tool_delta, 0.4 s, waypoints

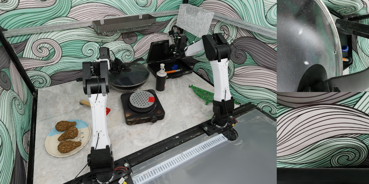R 200 473 1099, -37 20 91, 93 0 38, 40. L -99 533 887, 53 49 69, 52 -83 19, 25. Camera 665, 0 64 77, 100 1 0

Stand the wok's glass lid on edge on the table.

R514497501500505501501 L500500500500500500499
